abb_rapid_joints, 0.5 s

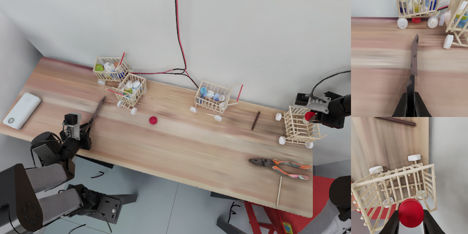R joints -9 130 129 -82 -6 -94, 466 -364 135, 13 9 -99, 99 -9 12, 34. L joints 43 81 5 40 34 22, 257 428 34, 87 5 -50, 5 -100 -1, 10. Camera 109 33 751, 35 9 -93, 25 -97 0
T_ROB_R: MoveAbsJ [-8.9,130.5,129.4,-81.6,-5.6,-94.2], vmax, fine, tool0;
T_ROB_R: g_MoveTo 33.6;
T_ROB_L: MoveAbsJ [42.5,80.9,5.4,40.2,33.6,22.2], vmax, fine, tool0;
T_ROB_L: g_MoveTo 10.3;

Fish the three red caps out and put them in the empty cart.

T_ROB_R: MoveAbsJ [-8.7,130.4,121.0,-73.0,-5.5,-94.0], vmax, fine, tool0;
T_ROB_R: g_MoveTo 0.0;
T_ROB_L: MoveAbsJ [41.0,87.1,10.2,41.4,33.4,22.2], vmax, fine, tool0;
T_ROB_L: g_MoveTo 0.0;
